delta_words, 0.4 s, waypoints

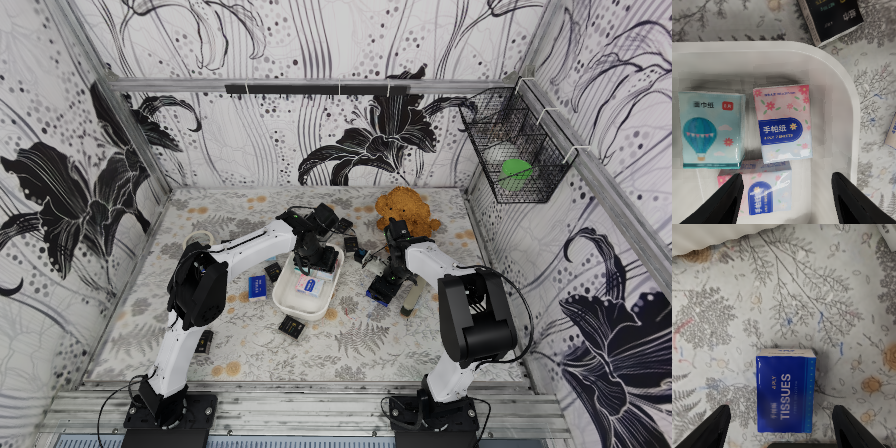R 127 829 449, -23 96 15, 54 0 84, 75. L -45 810 504, 20 96 18, 94 -14 -32, 66. Camera 888, 0 77 63, 100 0 0

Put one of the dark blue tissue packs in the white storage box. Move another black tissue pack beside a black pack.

R right 0 open 1 L left 63 up 27 near 122 tipaway 10 cw 7 tipleft 3 open 21
